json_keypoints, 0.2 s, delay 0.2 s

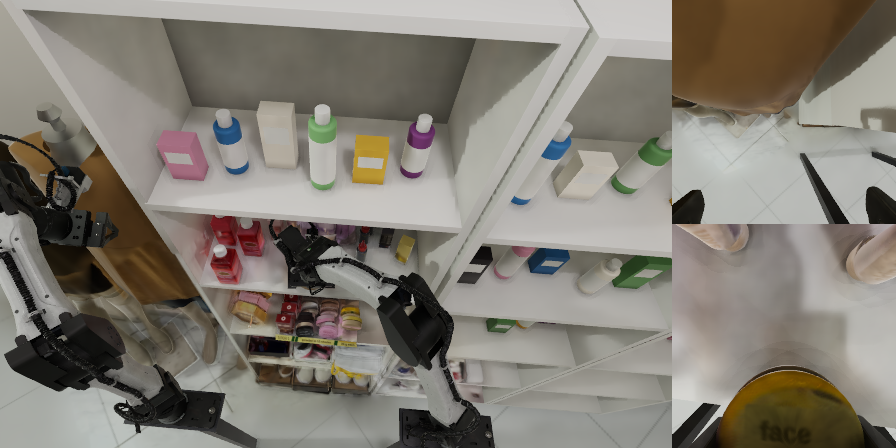R 326 32 419, 30 8 -95, 11 -99 -5, 70. L 278 477 662, 47 -2 -88, -1 -100 2, 94. Camera -110 -46 1315, 57 2 -82, 7 -100 2
{"right": {"points": [290.8, 22.4, 533.4, 321.3, 76.2, 421.2, 331.4, -12.9, 417.1]}, "left": {"points": [221.2, 480.3, 767.7, 277.3, 420.3, 663.3, 278.5, 534.3, 660.8]}}

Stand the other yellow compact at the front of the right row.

{"right": {"points": [275.2, 22.6, 523.6, 298.0, 64.5, 405.2, 298.1, -22.5, 406.5]}, "left": {"points": [221.0, 480.1, 768.0, 277.2, 420.1, 663.6, 278.5, 534.1, 661.0]}}
